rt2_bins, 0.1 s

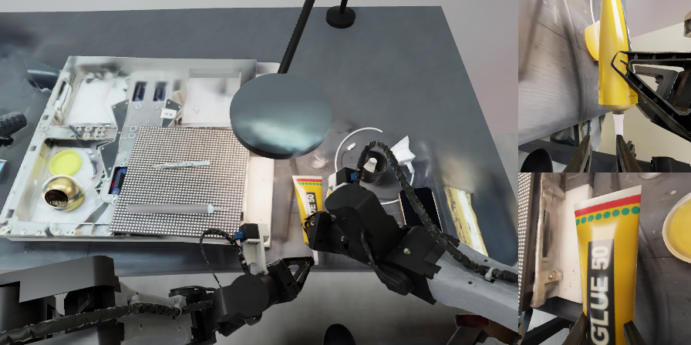R 239 -84 80, 49 42 -76, 2 -88 -47, 27. L 169 -66 65, 55 -76 -35, -5 -44 89, 24. Camera -1 4 710, 49 2 -87, 1 -100 -2

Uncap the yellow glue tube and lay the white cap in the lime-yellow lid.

0 128 128 128 128 128 128 255 128 128 128 128 128 128 189
